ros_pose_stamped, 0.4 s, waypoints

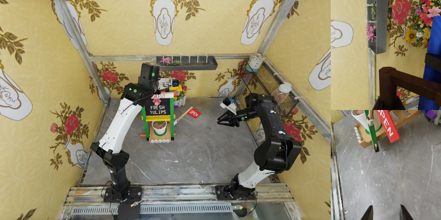R 304 -235 268, 14 78 -61, 87 -39 -29, 32. L 433 108 460, 91 -13 -40, -41 -3 -91, 16. Camera -140 64 889, 65 0 -76, -1 -100 -1
right_pose: {position: {x: 0.3044, y: -0.2353, z: 0.2682}, orientation: {x: -0.784, y: -0.436, z: -0.279, w: 0.342}}
right_gripper: {position: 0.0315}
left_pose: {position: {x: 0.4332, y: 0.1085, z: 0.4602}, orientation: {x: -0.576, y: 0.609, z: -0.427, w: 0.340}}
left_gripper: {position: 0.0161}

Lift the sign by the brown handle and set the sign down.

right_pose: {position: {x: 0.3043, y: -0.2353, z: 0.2681}, orientation: {x: -0.784, y: -0.436, z: -0.279, w: 0.342}}
right_gripper: {position: 0.0319}
left_pose: {position: {x: 0.4379, y: 0.1051, z: 0.4678}, orientation: {x: -0.573, y: 0.598, z: -0.443, w: 0.344}}
left_gripper: {position: 0.0000}
